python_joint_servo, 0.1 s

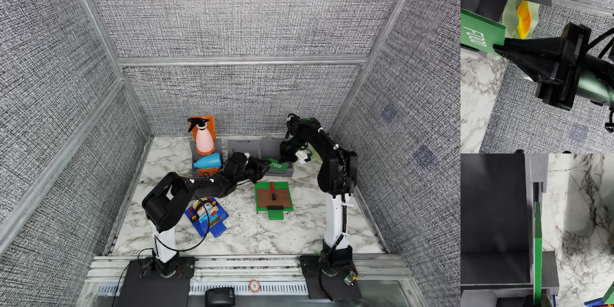R joints 8 128 118 -78 -19 104, 433 -182 121, 1 33 -94, -100 9 2, 3. L joints -44 105 60 33 17 -98, 351 -101 200, 46 -86 -21, 27 -9 96, 25. Camera -156 56 856, 66 1 -75, -1 -100 -2
right.servo_j([0.145, 2.229, 2.064, -1.360, -0.335, 1.811])
right.gripper.move(0.003)
left.servo_j([-0.761, 1.839, 1.052, 0.577, 0.299, -1.705])
left.gripper.move(0.025)

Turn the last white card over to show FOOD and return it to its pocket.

right.servo_j([0.132, 2.236, 2.074, -1.360, -0.326, 1.788])
right.gripper.move(0.000)
